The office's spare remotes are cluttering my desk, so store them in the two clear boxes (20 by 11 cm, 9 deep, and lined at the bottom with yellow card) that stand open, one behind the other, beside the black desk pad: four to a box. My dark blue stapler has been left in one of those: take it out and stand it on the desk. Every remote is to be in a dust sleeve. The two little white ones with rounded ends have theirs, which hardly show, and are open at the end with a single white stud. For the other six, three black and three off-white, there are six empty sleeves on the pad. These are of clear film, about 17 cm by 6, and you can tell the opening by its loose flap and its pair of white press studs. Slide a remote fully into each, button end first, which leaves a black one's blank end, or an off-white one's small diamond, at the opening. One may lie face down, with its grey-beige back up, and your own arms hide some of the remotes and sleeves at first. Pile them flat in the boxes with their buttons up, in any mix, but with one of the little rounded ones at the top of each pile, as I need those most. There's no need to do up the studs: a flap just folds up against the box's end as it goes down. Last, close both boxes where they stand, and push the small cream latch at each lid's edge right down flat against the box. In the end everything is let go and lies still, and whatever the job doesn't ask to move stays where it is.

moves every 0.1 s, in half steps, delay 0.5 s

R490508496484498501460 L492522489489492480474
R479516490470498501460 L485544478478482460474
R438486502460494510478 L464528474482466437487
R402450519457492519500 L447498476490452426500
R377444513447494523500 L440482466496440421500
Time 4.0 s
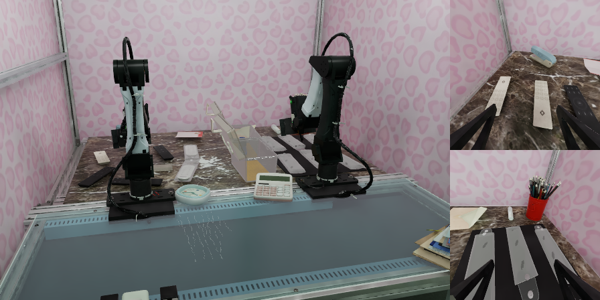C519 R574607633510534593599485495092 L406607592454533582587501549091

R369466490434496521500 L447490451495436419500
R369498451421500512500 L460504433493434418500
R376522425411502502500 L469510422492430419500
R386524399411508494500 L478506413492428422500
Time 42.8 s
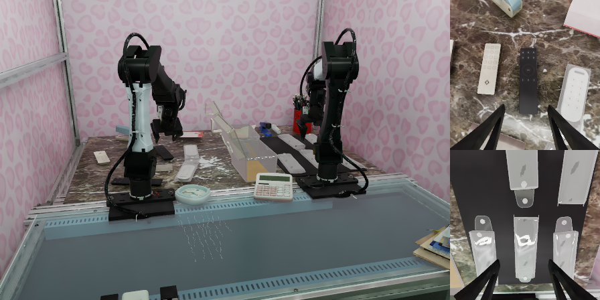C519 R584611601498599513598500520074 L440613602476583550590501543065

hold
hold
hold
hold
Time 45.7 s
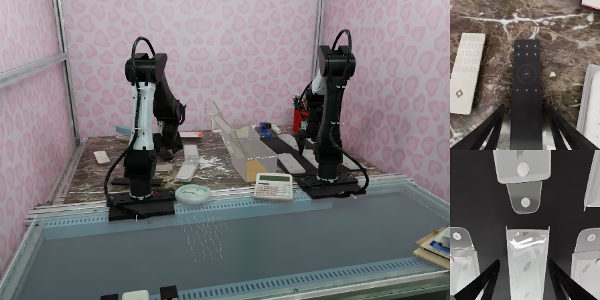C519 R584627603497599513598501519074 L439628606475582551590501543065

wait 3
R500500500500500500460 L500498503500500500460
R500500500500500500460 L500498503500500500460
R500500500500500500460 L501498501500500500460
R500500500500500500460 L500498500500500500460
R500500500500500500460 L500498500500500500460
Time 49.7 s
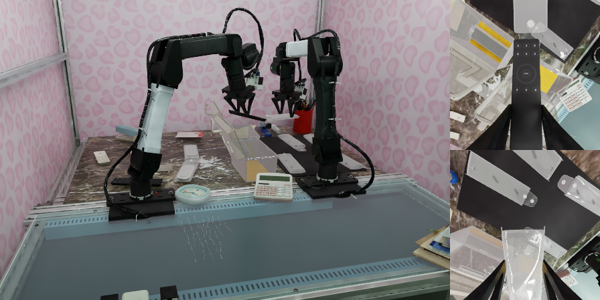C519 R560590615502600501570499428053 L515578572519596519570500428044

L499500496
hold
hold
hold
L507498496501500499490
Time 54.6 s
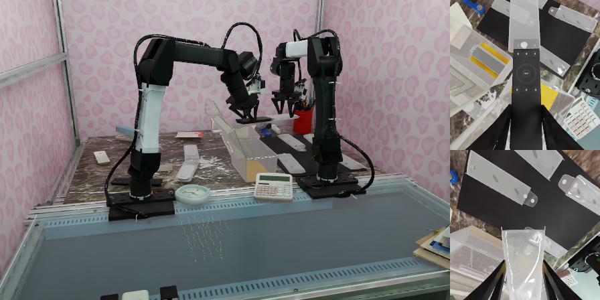C519 R560590615502600501570499428053 L522584576535587534570500429045

L543508553
L537506547500502500490
L523504533
L512504521
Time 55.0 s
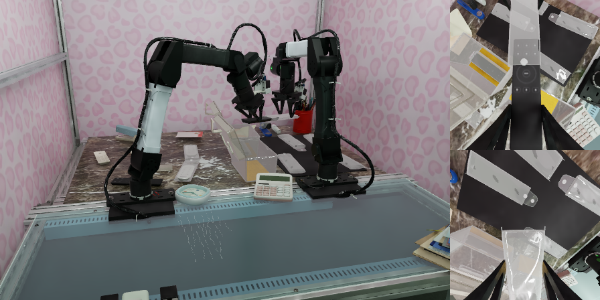C519 R560590615502600501570499429053 L529586583535587534570500429045

L507502516
L505502514
L505502514500502500516
L505502514500502500516
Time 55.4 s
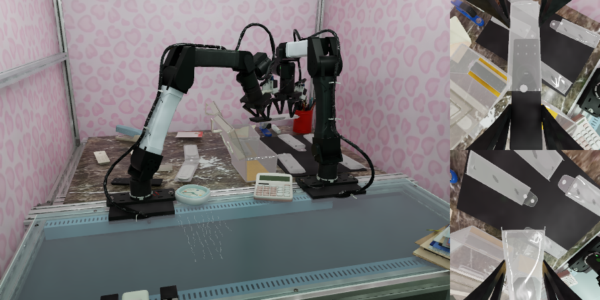C519 R560590615502600501570499429053 L535586589534588535571501429045

L507504513499502499515
L503512506
L501518499
L502516496
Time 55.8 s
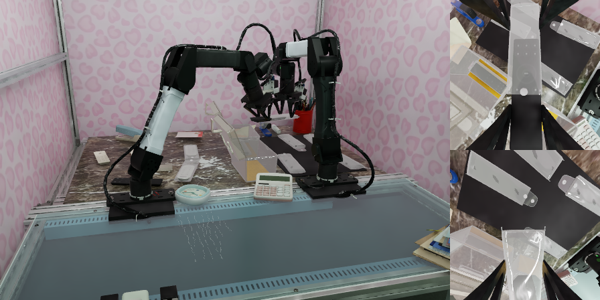C519 R560590615502600501570499429053 L535586589534588534570501429045

L502508496
L492492486497500503500
L482484473496500507500
L467456468497500506500
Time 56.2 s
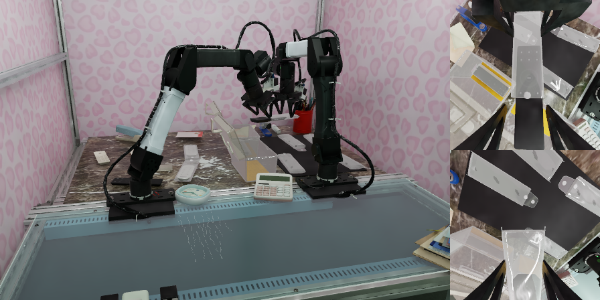C519 R560590615503600501570499429053 L536586591535587535570501429059

L454424469
L428398489504492496500
L407378504510488490500
R473512484483496522490 L373394530513480488500
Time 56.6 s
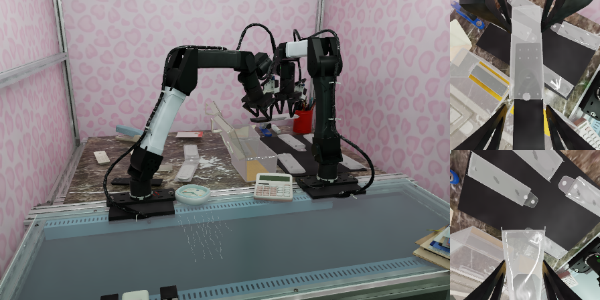C519 R560590615503600501570499429053 L535587591533588533570501429059

R447524471465490542490 L352422545512474489500
R420538463446488565490 L342466546507470496506
R407544467436490578490 L350492546506470497506
R424536481446496568490 L356506541506470497500
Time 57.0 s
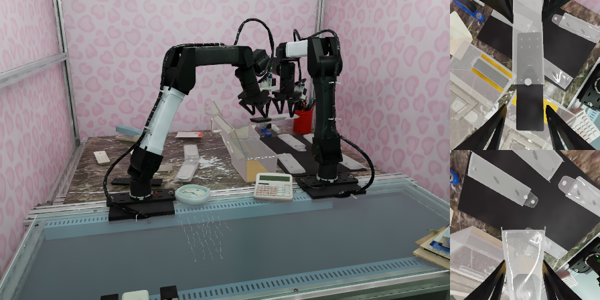C519 R560590615503600501570499429053 L529579588532589532571500430059

R444526490459500553490 L358504537509468495500
R463504491475500535490 L355502531511466495500
R475490491487500524490 L355502528516466493500
R485486490491500517490 L355510520516464493500
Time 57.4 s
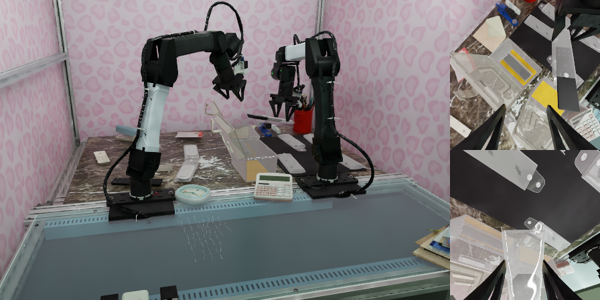C519 R553597612482596481572499431053 L502571598527587541583501444065

R487486490493500513490 L357518515516462496500
R490476496500486503490 L358526508516460496500
R489464503507472496490 L360530507517458498500
R473450529529454489490 L359536500517456498500
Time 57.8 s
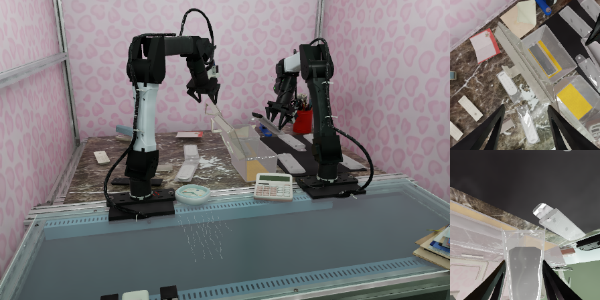C519 R547602612466588467572502430053 L477576603518587546593501462065

R459448547544442483490 L360538498520454498500
R449456554551434478490 L363546496521452499500
R449466560554432476490 L366550496523450500500
R446486557552432470490 L377564502523452500500
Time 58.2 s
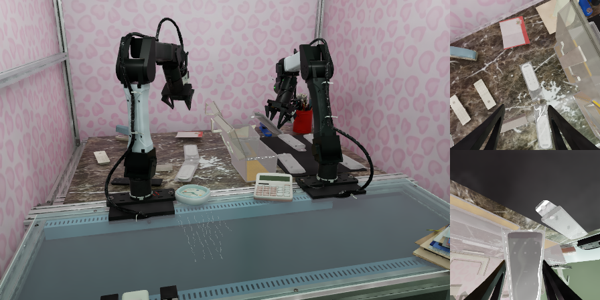C519 R546598614465588468574505433053 L451583604507586550599501485065

R441498560553430466490 L385574507523452500500
R422518563553432466490 L419578503513464502500
R408530572556434469490 L448584497500476500500
R418540556542448477490 L475554499500486500500
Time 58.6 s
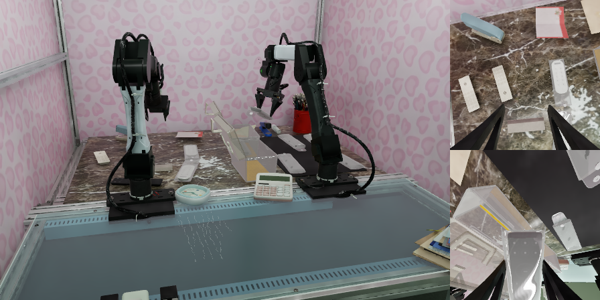C519 R536589622477596486591516462053 L428595600495585552600500510065

R433542540530464485490 L487524501504492502500
R463524530520480492490 L494502503506494503500
R484506527517490495490 L494498500506494503500
R495500527514496497490 L494500497504494502500
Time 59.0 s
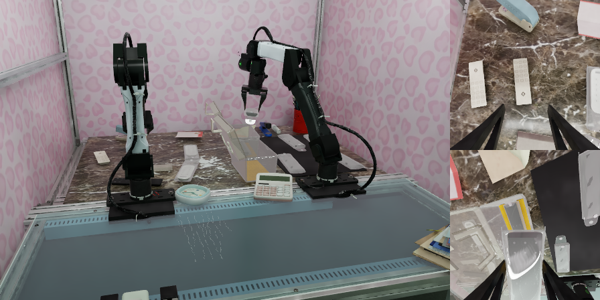C519 R522590628493600503600507500053 L413610598485584551596499529065

R497500523511498497490 L496502496503494503500
R497500523510500499490 L497500494
R495500521510500499490 L497498497
R495500518508500500490 L497494500
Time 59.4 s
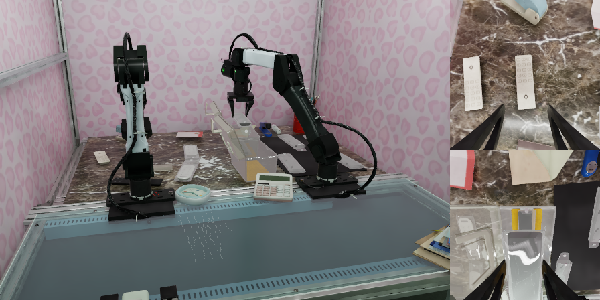C519 R514595630497599510599501516053 L413612599484584551595499530065

R495500513506500500490 L500492500
R497500508 L500494500
R498500504 L501496499
hold
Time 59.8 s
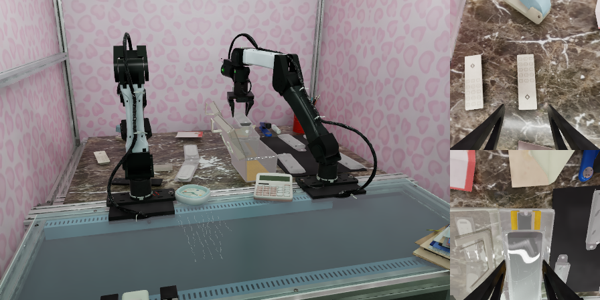C519 R514595631498599513599500517053 L412614598482584551595500533065

hold
hold
hold
R500502508503500500490
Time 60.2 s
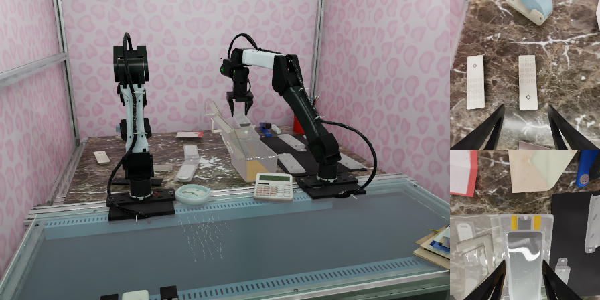C519 R513595633498599515599499517053 L412613598482584552594500533065

R500504520504500502490
R495516530508500503490
R492524535510502504490
R488530539517502506490
R484534541521502508490
R488528525527502508490
R493506515535502511490
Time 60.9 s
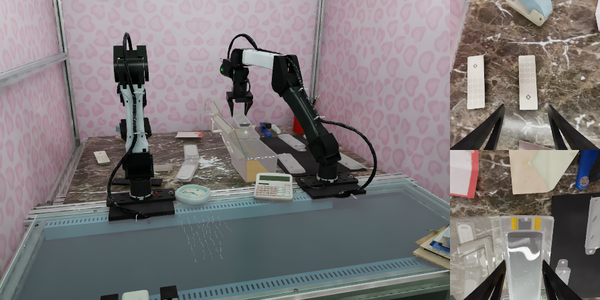C519 R513595634497599517598500517053 L412613598482584552594500533065

R502482493529500511490
R509486475518500505490
R503488475510500504490
R502492473503500503490
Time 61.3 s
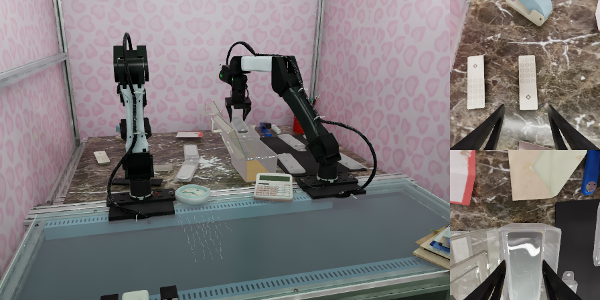C519 R512606638498598520599498517053 L412613598482584552594500533065

R503500483497502503490
R504506490493502504490
R504518493489504503490
R502532493483502502490
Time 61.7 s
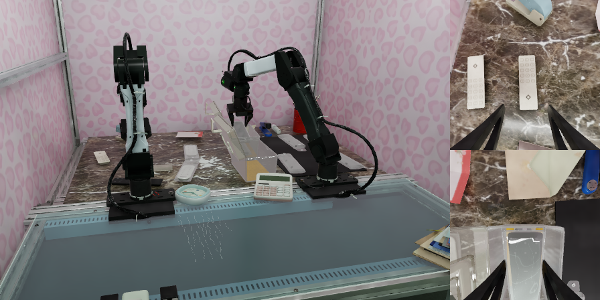C519 R514609635497596528598498517053 L412613598482584552594500533065

R500544494480502502490
R502550496479502501490
R502544496482502501490
R499536496483502502490
